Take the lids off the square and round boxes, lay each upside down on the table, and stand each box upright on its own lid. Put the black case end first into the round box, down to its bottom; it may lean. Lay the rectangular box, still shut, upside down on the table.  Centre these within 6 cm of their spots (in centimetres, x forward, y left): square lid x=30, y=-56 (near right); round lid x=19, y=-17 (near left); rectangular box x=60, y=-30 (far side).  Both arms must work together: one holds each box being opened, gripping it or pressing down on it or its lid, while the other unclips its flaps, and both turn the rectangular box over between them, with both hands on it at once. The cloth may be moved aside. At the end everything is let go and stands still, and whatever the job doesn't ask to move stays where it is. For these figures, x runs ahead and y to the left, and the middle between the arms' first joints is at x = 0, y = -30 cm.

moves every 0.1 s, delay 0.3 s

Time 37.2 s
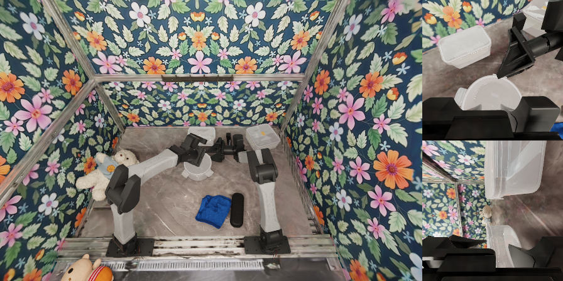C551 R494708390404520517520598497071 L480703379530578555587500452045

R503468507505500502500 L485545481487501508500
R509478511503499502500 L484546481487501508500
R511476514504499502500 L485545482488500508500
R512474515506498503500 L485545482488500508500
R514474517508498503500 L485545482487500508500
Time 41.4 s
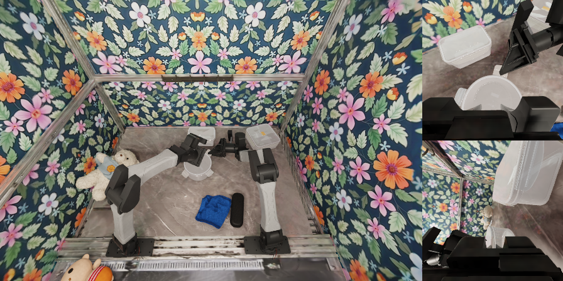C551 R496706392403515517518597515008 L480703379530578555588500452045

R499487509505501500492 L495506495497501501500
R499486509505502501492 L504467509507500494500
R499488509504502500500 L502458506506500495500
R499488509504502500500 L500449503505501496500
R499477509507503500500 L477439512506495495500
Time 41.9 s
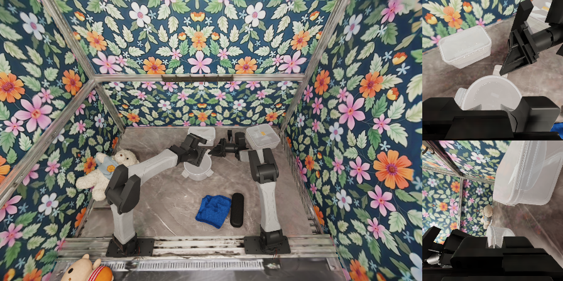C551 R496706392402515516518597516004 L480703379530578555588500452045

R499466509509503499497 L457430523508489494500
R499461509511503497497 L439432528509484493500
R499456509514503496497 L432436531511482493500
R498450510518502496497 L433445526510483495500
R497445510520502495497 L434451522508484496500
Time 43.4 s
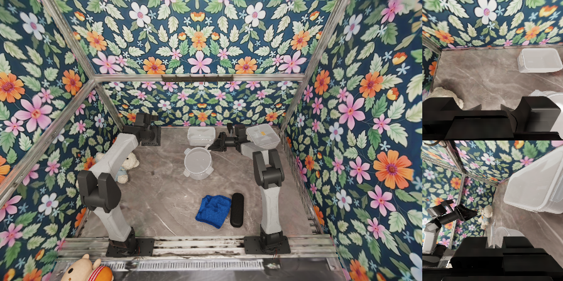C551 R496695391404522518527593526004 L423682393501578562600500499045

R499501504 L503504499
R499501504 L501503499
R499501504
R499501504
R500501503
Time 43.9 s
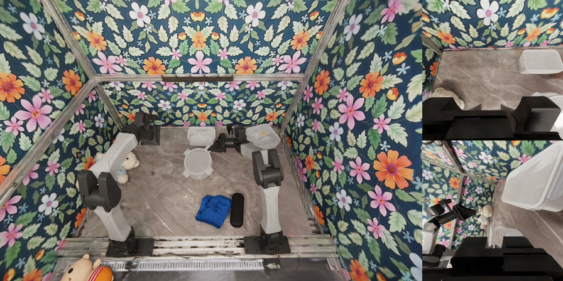C551 R496696391404523518527593525004 L423683394501579562600500499045

R500500503
L501498500
L501497500
L500497500
L500497501
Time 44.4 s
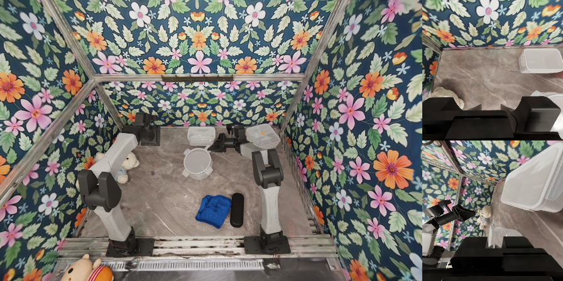C551 R496696392405524519528593525004 L423684393501579561600500499045

L500497501
L500496501
L500496501
L500496501
L500496501
L500496501
L500496501
L500496501
L500496501
L500496501
L501496501
L501496501
L500496501
L500496501
L500497501
R498477500507500499497 L500496501
R496455500513500497497 L500496501
R490435493517500494497 L500497500
R484414488523499493497 L500497500
R476405480523499495497 L500497500
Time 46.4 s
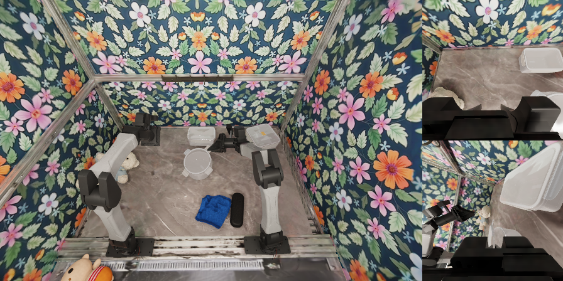C551 R496698391406527520531592522004 L423684393501579561600500498045

R472410475519499498497 L500497500
R471422470512501500497 L500496500
R472430468506501501497 L500496500
R473430467503502501497 L500496500
R474424466503503503497 L499496500
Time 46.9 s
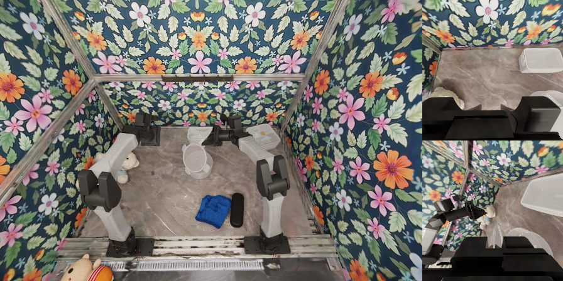C551 R486671383407531522537584540004 L423684394501579561600500498045

R472429461510507498497 L499496500
R470436454515510492497 L499496500
R465458451522506484497 L499496500
R463476456528501478497 L499496500
R467490463533493476497 L499496500
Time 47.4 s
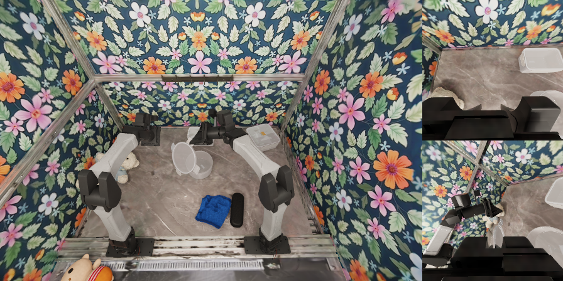C551 R472653367410537525544580541004 L423684394501579561600500498045

R470495469536487476497 L499497500
R472498474537481480497 L499497500
R473502474536477481497 L499497500
R478507477535473484497 L499497500
R480509479535470487497 L499497500
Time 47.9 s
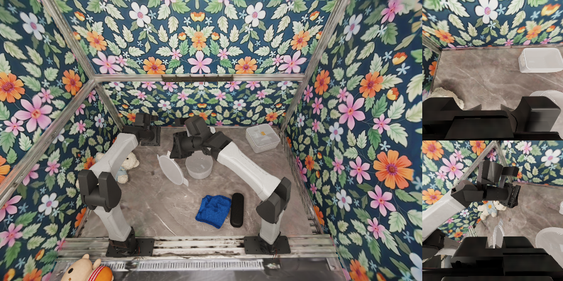C551 R455648344419553526553545572004 L423684394501579561600500498045

R491511487536468491497 L499497500
R499512493537467495497 L500497500
R507525501537466497497 L500497500
R513528504536466498497 L500497500
R512526500535468501497 L500497500
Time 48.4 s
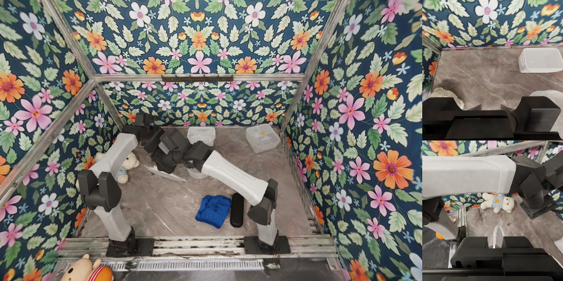C551 R447656337420556520524500597004 L423684394501579561600500498045

R511525499535471503497 L500497500
R512526488531477504497 L500497500
R512526477528481505497 L500497500
R514526462520486504497 L500498500
R515526448515491503497
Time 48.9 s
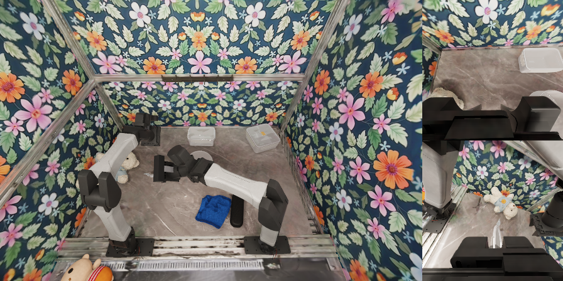C551 R449675339415550514490458590004 L423684394501579561600500498045

R516530447509495503497
R518535453506499502497
R518550463503502499497
R517565468500503497497
R516567476498503496497
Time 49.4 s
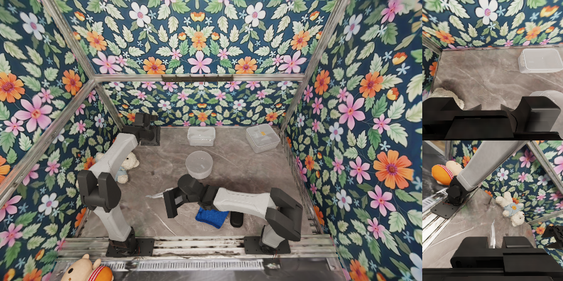C551 R452690320410543509480440578004 L423683393501579562600500498045

R516571480496504494497
R514561487496504495497
R511549492497503496497
R511538496496503496497
R511531496495502496497
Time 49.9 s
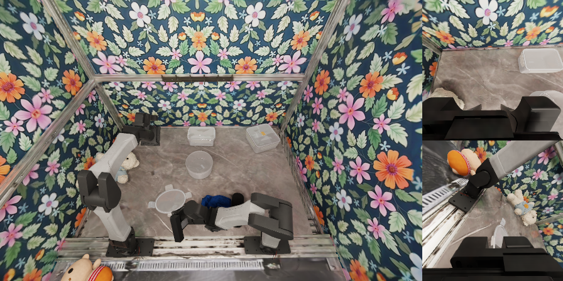C551 R455713309410542511480437575004 L423683394501579562600500498045

R510520496495502497497
R509514495495501497497
R507503496496501499514
R505494496496501501511
R505491495496501501520 L512497502500505499500
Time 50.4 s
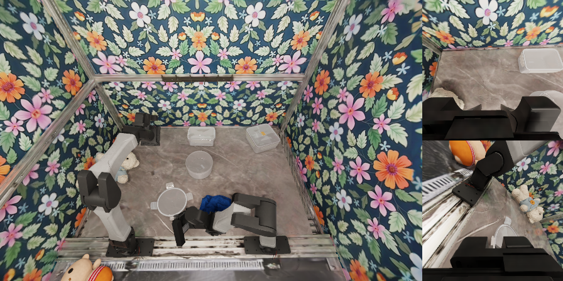C551 R456721309411543512480437575004 L423683394501579562600500498045

R504486494497501502506 L524495504500510499500
R502472491498501503508 L548502502498520499500
R502463487498501504500 L570509501495529499500
R501448486498501505500 L582524499491535500500
R500437487498501507500 L583536499489537501500
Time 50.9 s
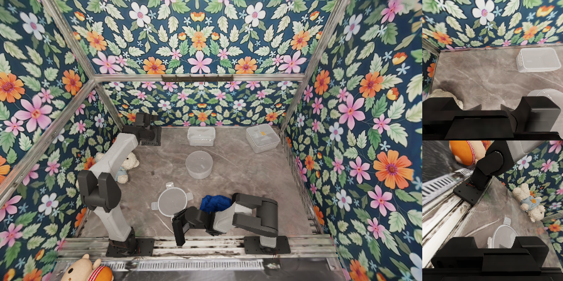C551 R457720308412546512479439576026 L428681394506578562600500491045

R515435503490515506508 L575543498489534501500
R531436518482529505508 L568542498491531500500
R544452527475541503509 L547537500493522500500
R548464531471548504505 L529533501496515500500
R551477533470552503510 L513524503497508500500
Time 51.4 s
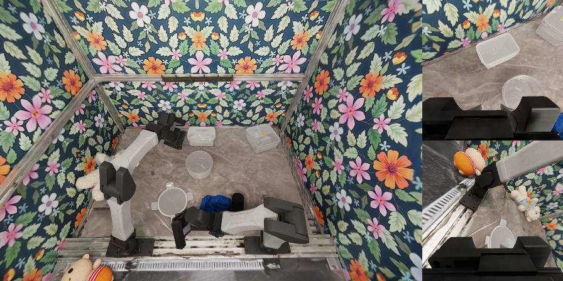C551 R465704305416552516482446582035 L459690392531584545586496448045

R553483531469553504506 L506517503498504500500
R551485530470553505509 L504519497495502502500
R549486528471553506505 L503522494494502503500
R548492527472552505509 L503522495494501503500
R548498525472552503506 L503522495494501503500
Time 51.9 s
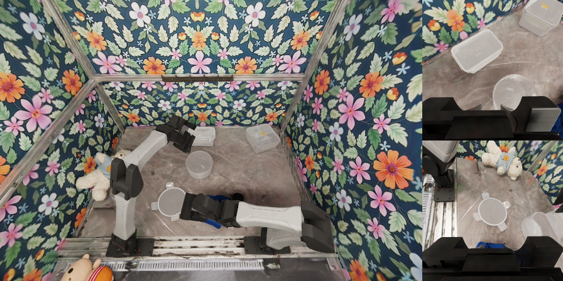C551 R490700315443572541534476591047 L466694393538584540579494439045

R547502524472551502510 L503521495494501503500
R545505521472549503506 L503521495494501503500
R544507520472548503509 L503521496494501502500
R544507520473548503505 L503521497495501502500
R540510519475545503508 L503521497495501502500
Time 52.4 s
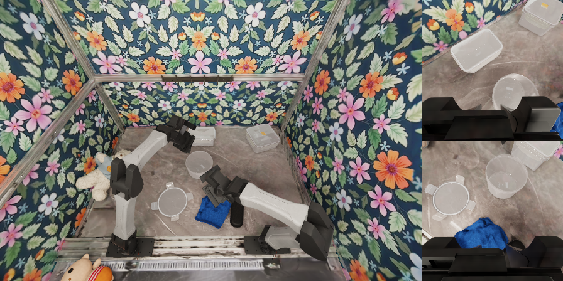C551 R515701327482590539586495551064 L466695392537584539579494438045

R537513518478543502505 L503521497495501502500
R523513516485532504505 L503521497495501502500
R512511515493523505500 L503521497495501502500
R501504509498513506500 L503519497495501502500
R495499507500508506500 L502513497497501502500
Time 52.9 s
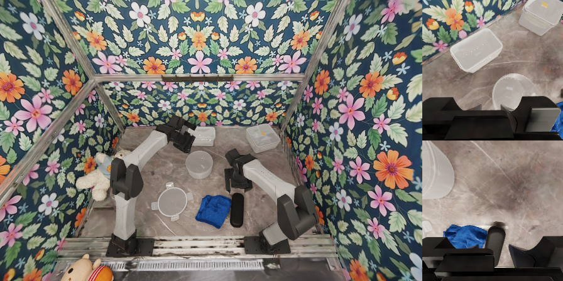C551 R535707335504599511600497494073 L466695392537584539579494438045

R494501496497504504500 L501505498
R494505489494502502500
R495504490495502502500
R496503492496503503500
R495501493497503503500
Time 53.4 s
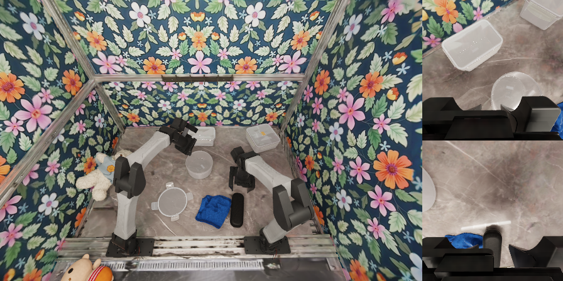C551 R537710336504600507599497487073 L466700391536586536578493438045

R495501493497503503500
R496501493497502503500
R496501493497502503500
R496501493497502503500
R496501493497502503500
R496501493497502503500
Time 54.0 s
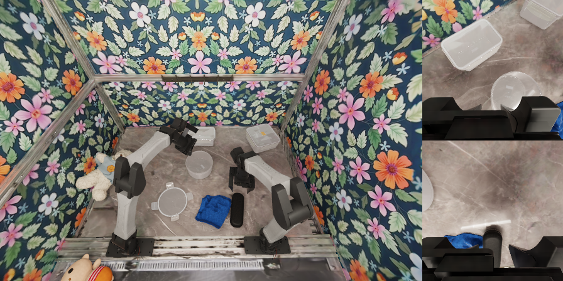C551 R537710336504600506599497486073 L466700391536586535578493438045

R496501493497502503500
R497501494498502502500
R498501495
R499501496
R500500497
R500500497
R500500497
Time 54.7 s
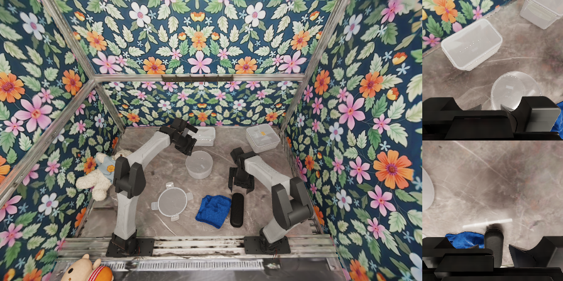C551 R536710335502600505599499485073 L466700391536586535578493438045

R500500497
R500500497
R500500498
R500500498
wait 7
R498507500 L505509504
R497515499502501501500 L509518508501500499500
R498526500 L509528508
R499531501 L504536503
R500529501 L500536497497499501489
